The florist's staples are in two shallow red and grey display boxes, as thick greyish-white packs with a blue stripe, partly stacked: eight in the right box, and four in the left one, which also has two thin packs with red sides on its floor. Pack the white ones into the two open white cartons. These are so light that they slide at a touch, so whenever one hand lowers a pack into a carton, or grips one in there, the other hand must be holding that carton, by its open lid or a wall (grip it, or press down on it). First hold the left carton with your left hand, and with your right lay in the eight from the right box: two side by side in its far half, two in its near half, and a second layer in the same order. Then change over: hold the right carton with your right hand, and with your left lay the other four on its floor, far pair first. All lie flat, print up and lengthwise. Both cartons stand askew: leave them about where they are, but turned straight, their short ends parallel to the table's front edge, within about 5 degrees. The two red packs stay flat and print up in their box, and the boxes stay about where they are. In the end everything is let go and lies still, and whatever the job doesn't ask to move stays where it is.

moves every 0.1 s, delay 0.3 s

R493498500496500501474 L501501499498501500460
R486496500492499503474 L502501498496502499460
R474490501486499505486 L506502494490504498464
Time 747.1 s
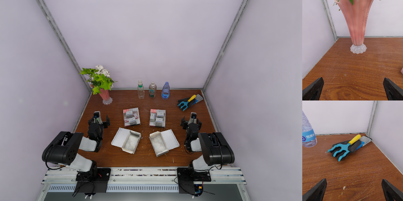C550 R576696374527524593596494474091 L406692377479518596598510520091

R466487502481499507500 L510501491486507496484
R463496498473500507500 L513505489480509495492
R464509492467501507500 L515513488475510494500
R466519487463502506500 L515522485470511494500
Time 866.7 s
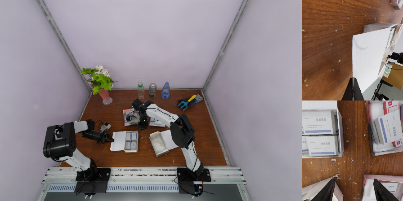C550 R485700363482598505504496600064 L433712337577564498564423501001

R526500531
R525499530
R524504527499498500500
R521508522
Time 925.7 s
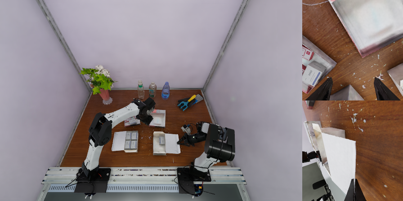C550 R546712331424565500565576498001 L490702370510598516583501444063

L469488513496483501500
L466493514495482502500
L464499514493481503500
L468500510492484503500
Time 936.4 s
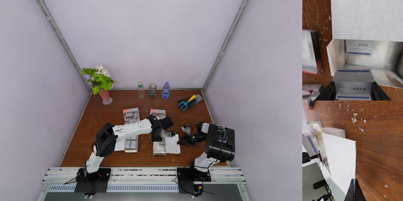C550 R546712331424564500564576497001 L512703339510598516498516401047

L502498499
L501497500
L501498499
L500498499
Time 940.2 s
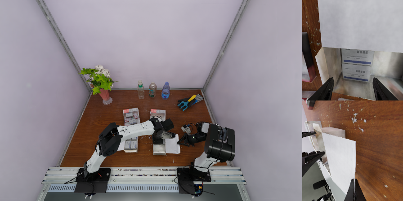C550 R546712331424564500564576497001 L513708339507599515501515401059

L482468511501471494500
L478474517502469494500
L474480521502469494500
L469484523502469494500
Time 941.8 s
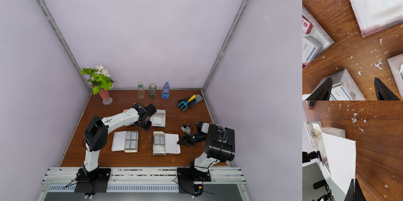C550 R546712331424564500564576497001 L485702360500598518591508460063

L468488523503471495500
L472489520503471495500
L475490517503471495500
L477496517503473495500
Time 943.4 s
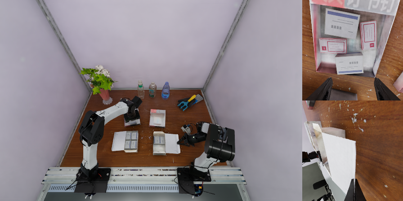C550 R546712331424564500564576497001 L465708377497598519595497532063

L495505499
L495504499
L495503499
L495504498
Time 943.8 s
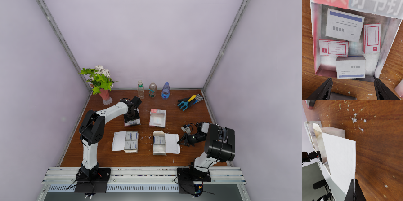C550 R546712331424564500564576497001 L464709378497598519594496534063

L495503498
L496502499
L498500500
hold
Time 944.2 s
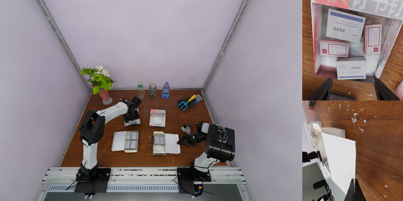C550 R546712331424564500564576497001 L463710377496598519594497535063

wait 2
L501506500
L502511500499499501500
L502511500
L502512500498499501500
L502509501
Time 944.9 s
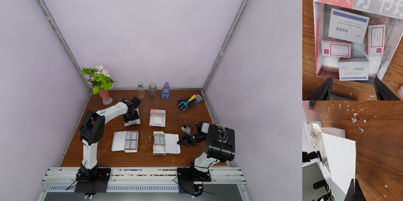C550 R546712331424564500564576497001 L463711377496598518593497536063

L502508502
L503508502500500500500
L503508502
L502508501499500500500
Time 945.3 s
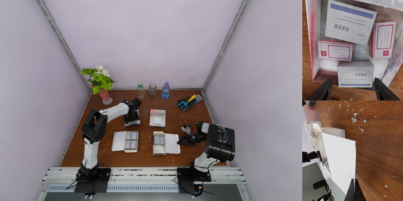C550 R546712331424564500564576497001 L463715377494599515593500536063

L502506500
L502505500
L502502501
L502501501
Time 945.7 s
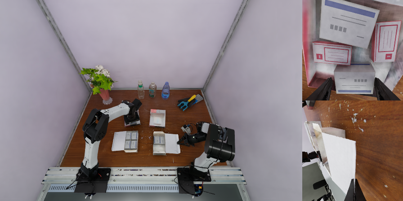C550 R546712331424564500564576497001 L463717377494599515593500536063

hold
hold
hold
L501501500500500500480
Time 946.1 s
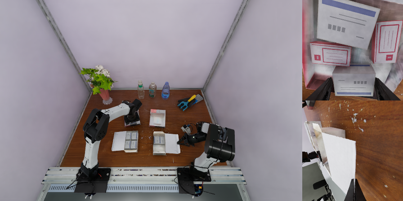C550 R546712331424564500564576497001 L463718377494599515593500536063

L501501500500500500480
L500501500500500500489
hold
hold
hold
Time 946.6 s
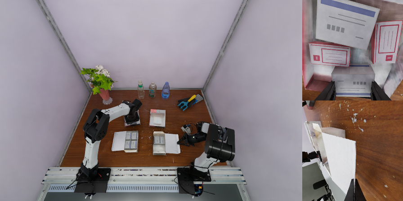C550 R546712331424564500564576497001 L463718378494599515593500536047

L500494500501500500481
L500488500
L500477500504500498490
L500465501506500497490
L500455501506508497490
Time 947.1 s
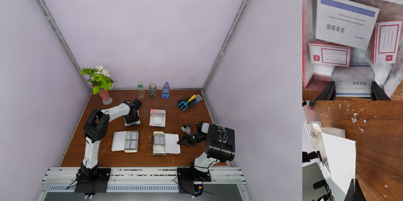C550 R546712331424564500564576497001 L463718378494599515593500537047

L500447501506515497490
L504444497504522497490
L508444494504527498490
L513452491504529498490
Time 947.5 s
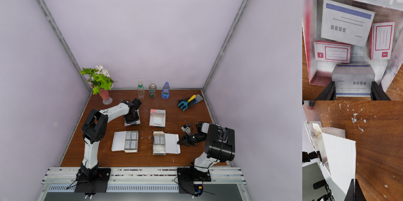C550 R546712331424564500564576497001 L463714377496599516594498534047

L516461486503531498490
L522470480503531498490
L529476475503532498490
L532479471504532498490
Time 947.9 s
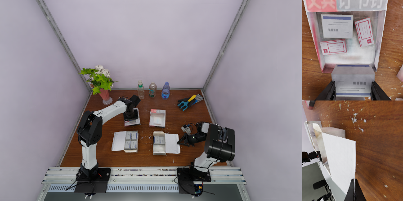C550 R546712331424564500564576497001 L465704376501598518599497513047

L533481468504532498490
L532482470504531497490
L533482472505531496490
L534482473505530495490
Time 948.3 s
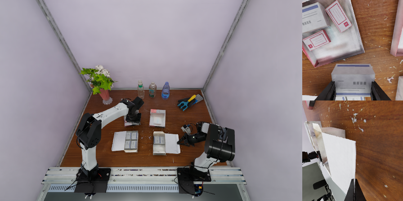C550 R546712331424564500564576497001 L474702366505599515598498479047

L535481473505530495490
L536481473505530495490
L535481472505530495490
L535482472504530495490
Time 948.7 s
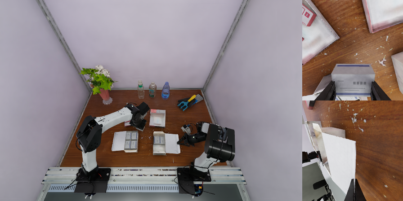C550 R546712331424564500564576497001 L483703356510599512588497452047

L536482472504530494490
L537482473504530494490
L539482474503530494490
L540483474503530494490
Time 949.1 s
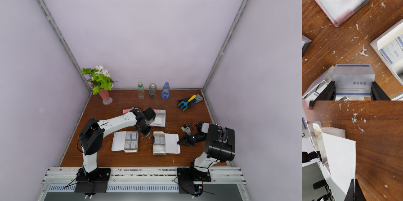C550 R546712331424564500564576497001 L491703347512599509573497432047

L539487473502530496490
L535492471501530497490
L531492472501528498490
L524491479501523498490
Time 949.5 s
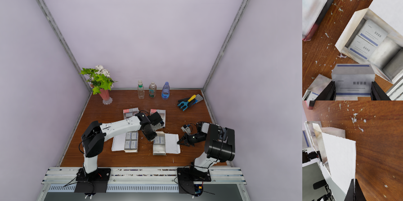C550 R546712331424564500564576497001 L502700338518598507550497414047

L521490482501521497490
L518491486501519497490
L517492487500518497490
L514492489500515497490
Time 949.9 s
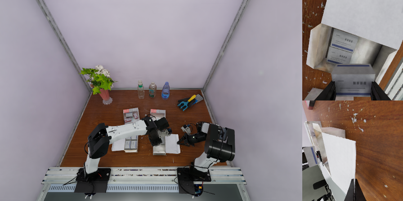C550 R546712331424564500564576497001 L511701329519598502525497403047

L513493490500513497490
L511493491500512497490
L512493492500511497490
L512494492500511497490
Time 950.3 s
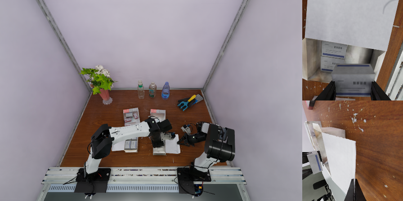C550 R546712331424564500564576497001 L514702326519598499512497401047

L512494492500511497490
L512494492500510497490
L511492493500508497490
L509490495500506496490
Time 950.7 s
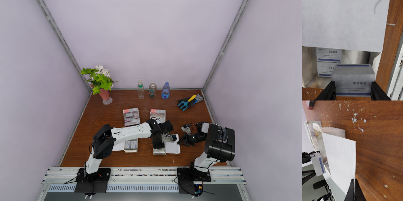C550 R546712331424564500564576497001 L515704325518598498504497400047

L507489497500504496490
L507489498500503496490
L507489497499503496490
L506489497500503496490
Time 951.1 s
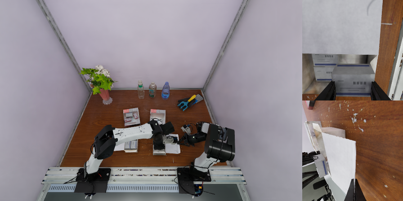C550 R546712331424564500564576497001 L516705324518598497499497400047

L506490498500502497490
L505491499500502497490
L504492499
L501495499
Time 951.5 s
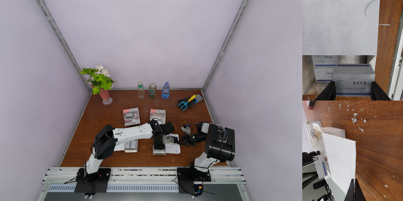C550 R546712331424564500564576497001 L517704323518598496498496400047

L499497499
L499497500
L499497500
L499497500
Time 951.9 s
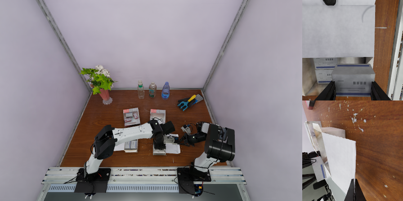C550 R546712331424564500564576497001 L518703323520598496496496400047

L499497500
L499497500
L499498500
L499498500
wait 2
L499502500
L499502500
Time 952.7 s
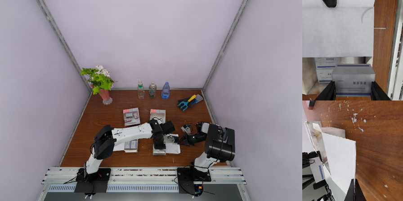C550 R546712331424564500564576497001 L518702323521598496496497400047

L498509500499499503507
L497515500499498504500
L499522500498499505500
L500529500498499506500
L502535501497499506500
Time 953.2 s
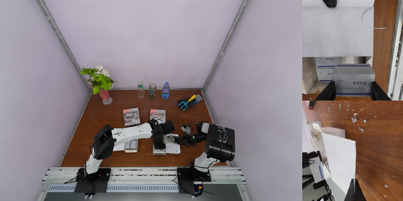C550 R546712331424564500564576497001 L518702323521598496496496400048

L505540501497499505500
L507539501497499504500
L509537501497499503500
L507534501497499503500
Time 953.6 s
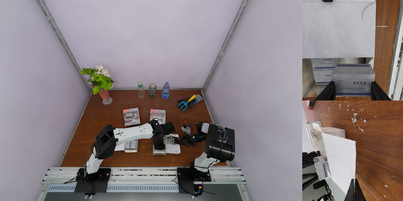C550 R546712331424564500564576497001 L518706323518598494497495400048

L506532501498499503500
L505528502499499503500
L504526503
L503523503500499502514
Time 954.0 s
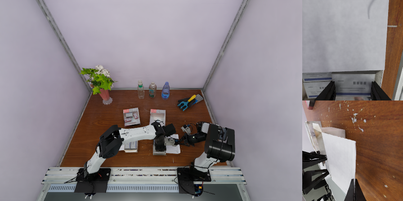C550 R546712331424564500564576497001 L519713323515599493497493400048

L502521502500499502512
L501519502499499503507
L499519500499499503500
L499519500499499504500
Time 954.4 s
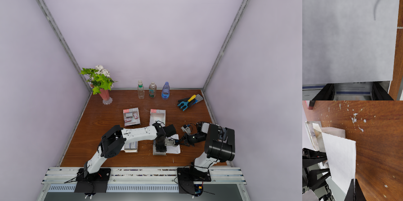C550 R546712331424565500565576497001 L520715324516598494497494400059

L499519500499499504500
L498510500500499503500
L498500500500499501500
L497490500501499500500
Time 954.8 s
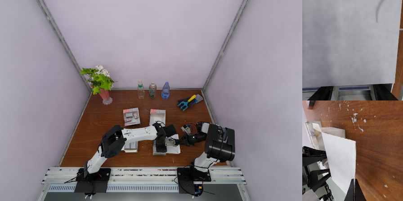C550 R546712331424565500565576497001 L520715324516599494497494400059

L496480500502499499500
L495469500502499497500
L496458500503499495500
L496450501503492495500
L497448502503485496500
L492450509502479498505
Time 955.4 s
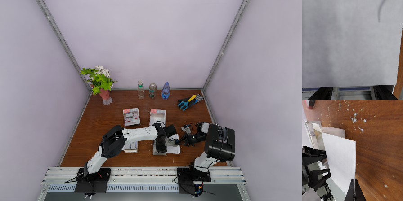C550 R546712331424565500565576497001 L520714324516599494497494400059

L487453515501475499505
L479462522501472500500
L474469526501471500500
L469476534501472499500
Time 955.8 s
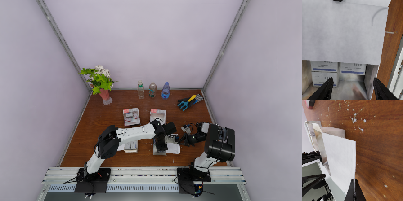C550 R546712331424565500565576497001 L519705324517598496509495401062

L465482538501474499500
L466486534501478500500
L468486534502479500500
L469486533502480499500
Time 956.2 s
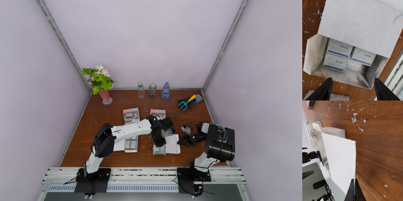C550 R546712331424565500565576497001 L513700331516599499535493406063

L470485531502482499500
L469485533503481499500
L468485535503481499500
L469486531503482499500
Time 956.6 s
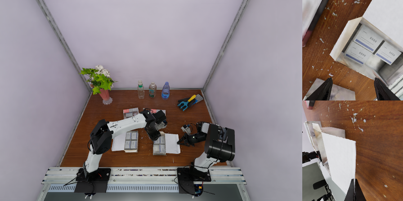C550 R546712331424565500565576497001 L502701342513599501556493417063

L468486533503481499500
L467486534503481499500
L470486532503482499500
L468487533503481500500
